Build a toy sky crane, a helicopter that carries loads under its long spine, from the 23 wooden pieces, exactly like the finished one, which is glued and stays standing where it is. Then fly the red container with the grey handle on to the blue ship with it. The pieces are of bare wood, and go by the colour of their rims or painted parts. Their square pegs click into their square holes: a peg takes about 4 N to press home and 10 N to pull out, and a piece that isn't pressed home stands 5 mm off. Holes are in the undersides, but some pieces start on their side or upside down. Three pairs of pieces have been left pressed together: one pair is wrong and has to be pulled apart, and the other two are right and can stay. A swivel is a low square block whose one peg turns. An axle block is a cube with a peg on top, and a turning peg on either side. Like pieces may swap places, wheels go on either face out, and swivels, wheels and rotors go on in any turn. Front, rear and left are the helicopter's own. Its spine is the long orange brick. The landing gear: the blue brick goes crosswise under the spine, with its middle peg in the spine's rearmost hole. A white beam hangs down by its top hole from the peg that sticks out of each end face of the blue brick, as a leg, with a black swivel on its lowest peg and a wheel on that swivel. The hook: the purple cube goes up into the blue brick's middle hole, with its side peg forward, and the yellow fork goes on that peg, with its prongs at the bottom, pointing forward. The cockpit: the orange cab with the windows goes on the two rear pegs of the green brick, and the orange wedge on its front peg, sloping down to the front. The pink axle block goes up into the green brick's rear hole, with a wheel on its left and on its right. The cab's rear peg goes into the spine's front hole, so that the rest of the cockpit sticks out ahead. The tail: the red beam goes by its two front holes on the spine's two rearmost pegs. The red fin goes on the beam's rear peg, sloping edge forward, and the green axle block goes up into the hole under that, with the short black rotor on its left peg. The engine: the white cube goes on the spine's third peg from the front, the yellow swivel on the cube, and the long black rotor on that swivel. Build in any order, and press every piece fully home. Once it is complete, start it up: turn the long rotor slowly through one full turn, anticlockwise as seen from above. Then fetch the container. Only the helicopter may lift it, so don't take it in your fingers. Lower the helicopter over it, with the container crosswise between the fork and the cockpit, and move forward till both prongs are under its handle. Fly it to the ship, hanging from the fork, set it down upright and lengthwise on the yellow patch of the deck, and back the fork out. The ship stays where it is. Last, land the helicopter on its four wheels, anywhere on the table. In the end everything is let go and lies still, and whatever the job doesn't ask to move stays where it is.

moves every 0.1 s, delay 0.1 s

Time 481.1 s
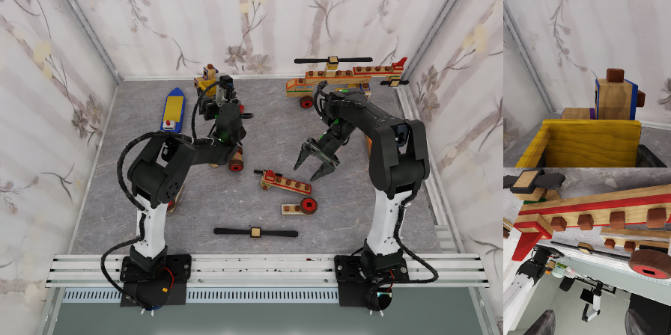C563 R533693340445564447583537458057 L463670408453495588584528546065

R503498483514473496500 L500506504
R503497483514473496500 L499507503
R504497484514473496500 L499507502
R505496484514473496500 L498504501
R505496486514473497500
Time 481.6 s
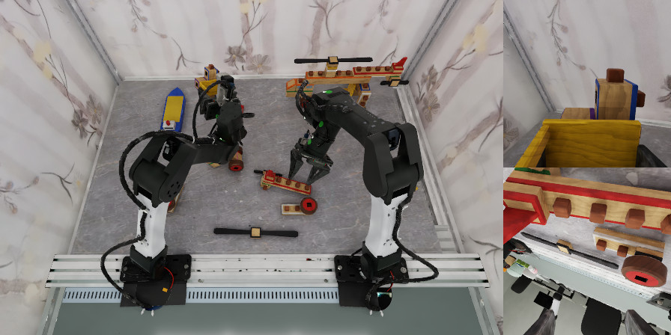C563 R530694336462574445591540491057 L463672409453496588583530546065

R505496487514472497500
R505496488514472497500
R505495489514472497500
R505494491514472497500
R505494492515472497500
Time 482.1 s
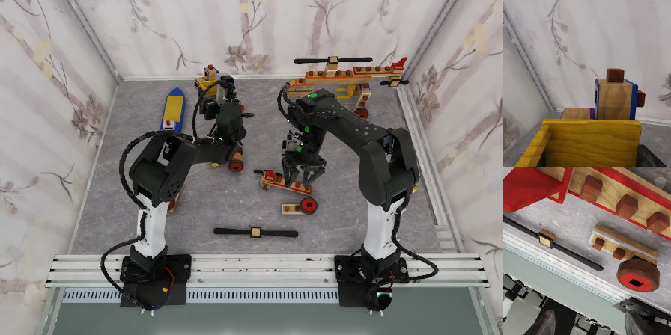C563 R527693332481584449588537529057 L463672409453496588583531546065

R505494493514472497500
R504493493514472497500
R504493496515472497500
R504492496515472497500
R504491497515472498500
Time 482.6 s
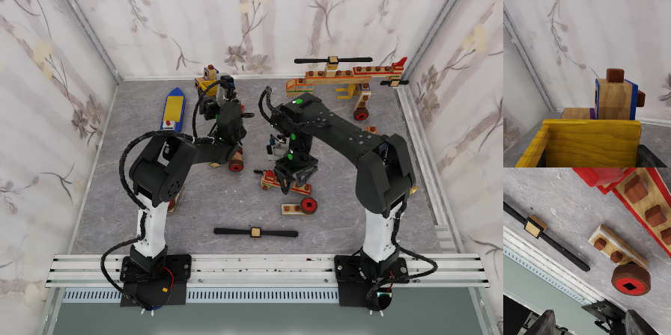C563 R524692330495590457576531557057 L463672409453496588583530546065

R502491498515472498500
R502496499514472497500
R502500499514472497500
R502509500513472496500
R503515499513472495500
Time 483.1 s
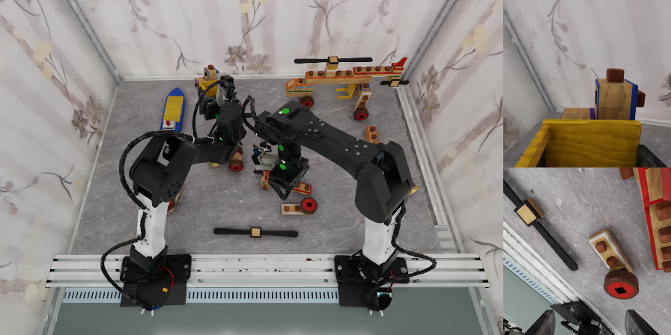C563 R521691327507595470554521581057 L463672409453496588583530546065

R505521498512471494500
R505523498511471493500
R504521499512471494500
R503520500512472494500
R503520500512472494500
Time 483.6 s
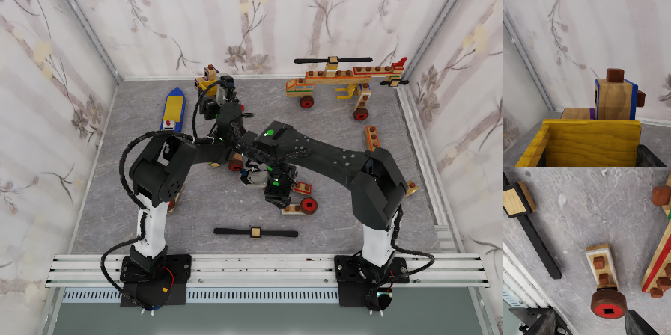C563 R518699324519597484525511596057 L463672409453496588583530546065

R503517501512475494500
R505512503510480495500
R507509505508486496500
R509507506506491497500
R511508505505493497500
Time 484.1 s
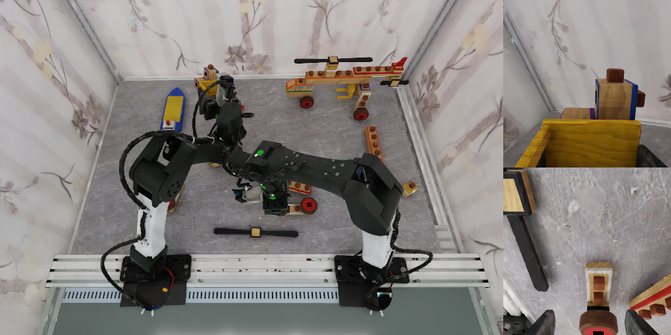C563 R516706323523597497502503600057 L463672409453496588583530546065

R511508503505494497500
R511508503505495497500
R511507503505495497500
R510504503504495497500
R509501502504495497500
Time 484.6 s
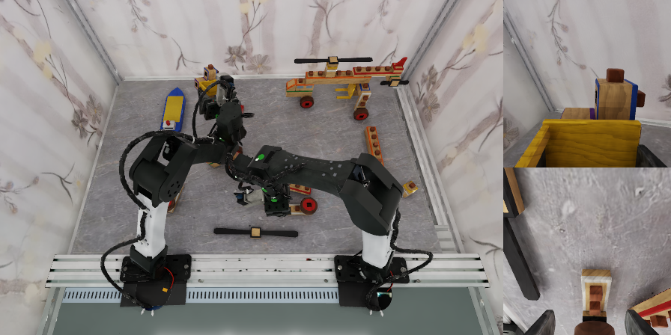C563 R517709323524597499499502600057 L463672409453496588583530546065

R509499502504496497500
R510498501503496496500
R510498501503496496500
R510498501503497496500
R509498500503497497500
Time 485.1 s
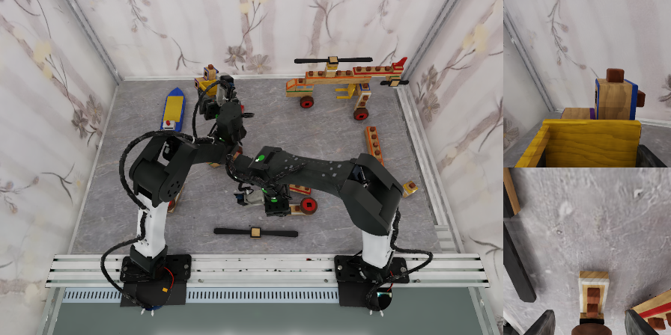C563 R518710323525597501497500600057 L463672409453496588583530546065

R507498500502498498500
R504498500
hold
hold
hold
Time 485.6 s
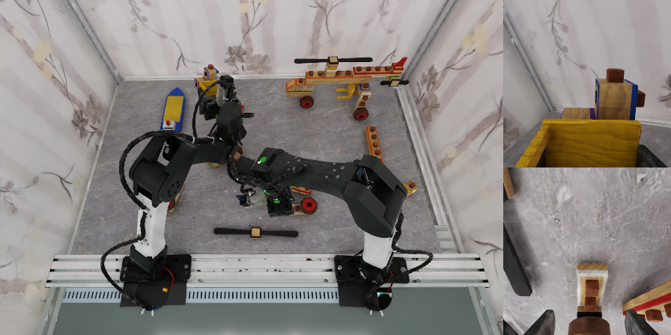C563 R519709324526597503495498600057 L463672409453496588583530546065

hold
R502509501499502500500
R503517502500503500500
R502517502500504500500
R500519504500503501500
R499519505501503501500
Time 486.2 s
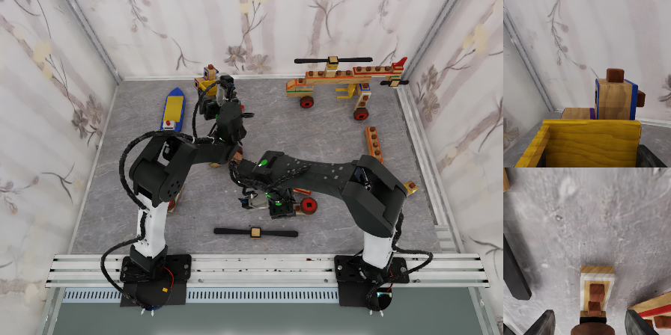C563 R521711323527596503495499600057 L463672409453496588583530546065

R500521504
R501519504
R500517505
R501518505
R502519504
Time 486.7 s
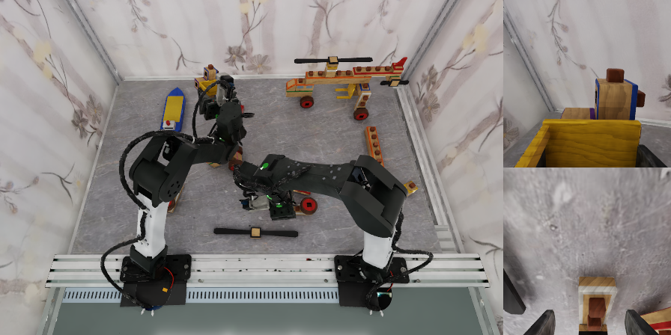C563 R521715323525597504496497600057 L463672409453496588583530546065

R502519504
R502518504
R501515504
R501512504
R501511503
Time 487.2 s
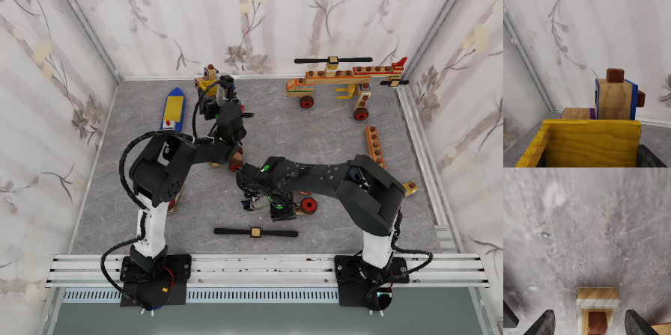C563 R521718323525597504496497600057 L463672409453496588583530546065

R501510503
R501510503
R501510503
R501508502
R500504501
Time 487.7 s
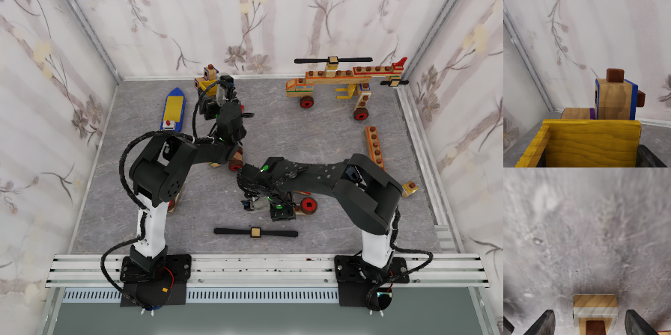C563 R522720324526596503497498600057 L463672409453496588583530546065

hold
hold
hold
hold
R500500500500500500460 L505499507498505501490
R500500500500500500460 L510499514496509501490
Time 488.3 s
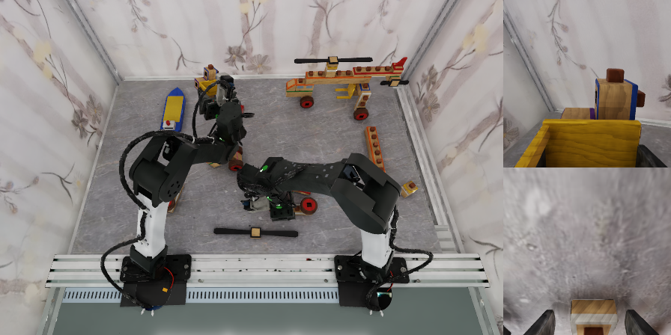C563 R522721324526596503497498600048 L463672409453496588583530546065

R500500500500500500461 L518499523493516501490
R500500500500500500470 L525498529491521501490
R500500500500500500470 L529500528488524500490
R500500500500500500470 L531502525486526499490
R500487500 L532504520485526498490
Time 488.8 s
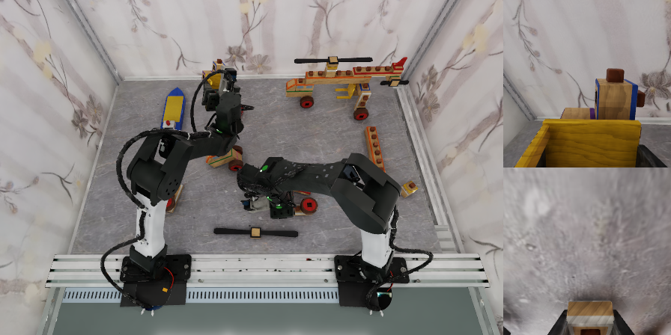C563 R522721324526596503497498600031 L468672417469503595590534528065

R500475500 L531505516484526496490
R501464501504503501490 L530507511483525495490
R500456503509507503490 L528507507482524494490
R501454504515511505490 L526505501482523492490
R502456505518515507490 L525503497482522491490
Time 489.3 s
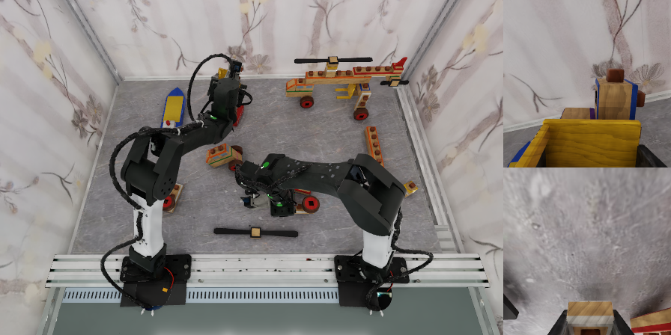C563 R523713325526596506503493600031 L478677423500526597595531492065

R502460505520516508490 L524501492481521490490
R503464504521517508490 L523500489481520489490
R507467503520518508490 L522498485481519488490
R507468503520519509490 L520497482481518487490
R508468504520519511490 L519496478480517487490
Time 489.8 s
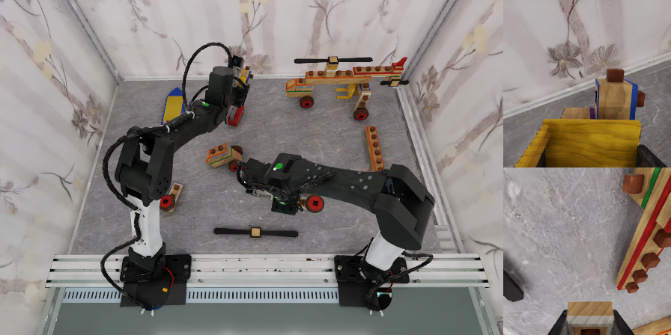C563 R523702326521595522522474594031 L484680421522545587593517468065

R507467504521519512490 L518494475480516487490
R507468504520519514490 L517496472480515486490
R506468505520519515490 L516498470479514485490
R506469505520519516490 L515500469479513485490
R505468506520519517490 L514499468478513485490
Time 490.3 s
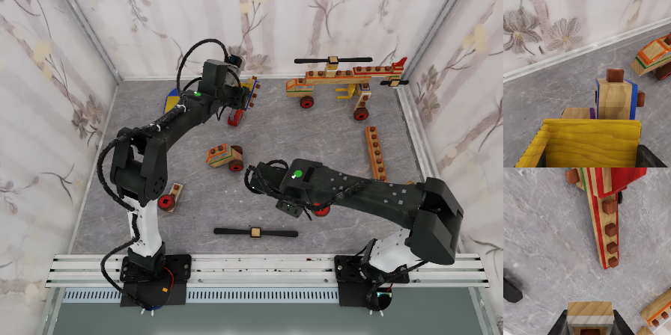C563 R527692326515591539549459577031 L488682413543562566587490452065

R505469506520519518490 L514497467479512484490
R505469507519519519490 L514494465479512484490
R497470511519519520490 L513492464478512483490
R488470516519519521490 L513489463478511483490
R477471520519519522490 L512485463478510482490
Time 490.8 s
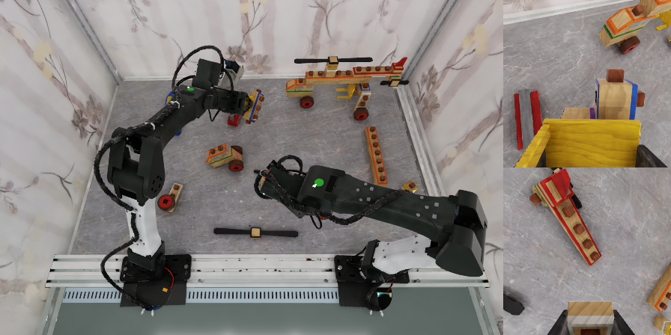C563 R530684326511585552571456556031 L490684403560568543578463450065

R470469523519518524490 L511484462477510482490
R464465526519518525490 L511482461477510482490
R462464527519518526490 L510478461477509481490
R462463526519518527490 L509477461476509481490
R463463524519517528490 L508475460475509481490
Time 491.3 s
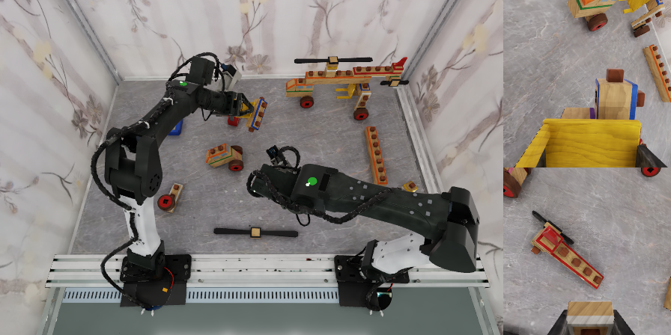C563 R521678333507577563588465533031 L492682393573564522566438458065

R464462523519517528490 L507471461475508480490
R464460523519517529490 L507470461475508480490
R464459522518517530490 L505470461474507480490
R465458521518517530490 L505466461474507479490
R467458520518516531490 L504463464474506479490
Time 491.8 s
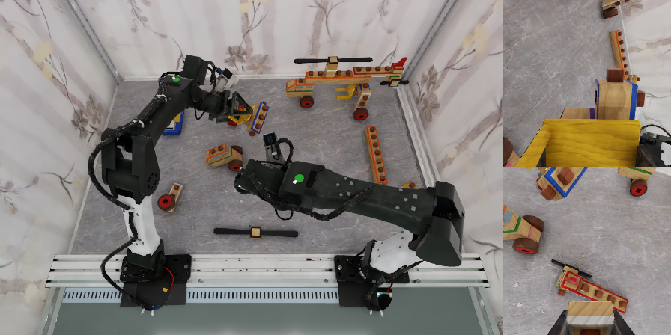C563 R512673338502569573598483513031 L492676384584554505553420472065

R468457519517516531490 L503461465474506479490
R469457518517516531490 L502462470478505481490
R469456516516515531490 L501466473481505483490
R476462512514512525490 L501473478485504487490
R480464511513511524490 L502478482489504490490
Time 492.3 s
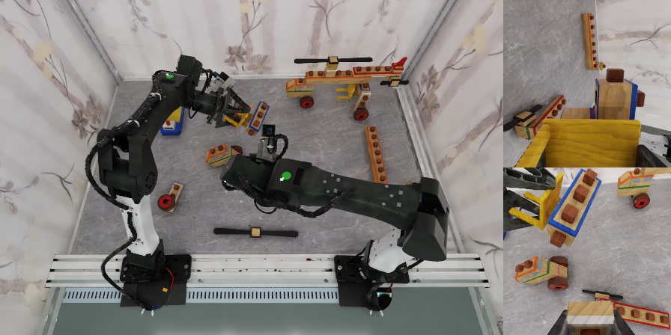C563 R503666343499559581600508496031 L492668378591540492539409490065

R482465510513510522490 L502481485492503492490
R482465510512509522490 L502484487493503493490
R484468511511507518490 L502485488494503493490
R487471512509505515490 L502485488494503493490
R489474513509504513490 L502487490495502494490
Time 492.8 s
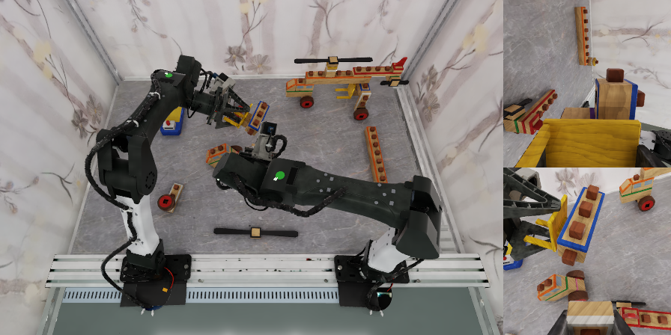C563 R499663346498553585597523488031 L492666376593536489536407495065

R491475514508504511490 L501490493497502495490
R491476515508503511490 L501493495498501497490
R493477514507503510490 L500498498
R493476511507502509490
R493477507507502508490
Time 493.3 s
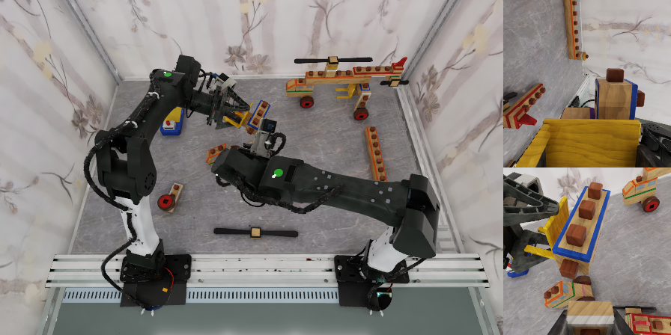C563 R498663348497551586595527487031 L493662374594531487531405497065

R493478506506501507490 L500502501
R493478506506501507490 L500502501
R493478506506501507490 L500502501
R494479505506501506490
R497484504505501504490 L500502501
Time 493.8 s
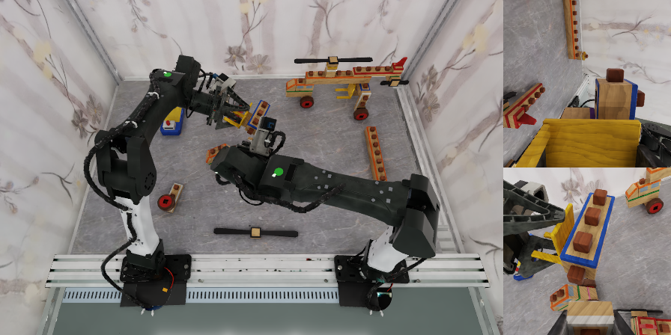C563 R496660349495549587594532487031 L493662374594531487531405498065

R499490502503501502490
R501495500
R501497500
hold
hold
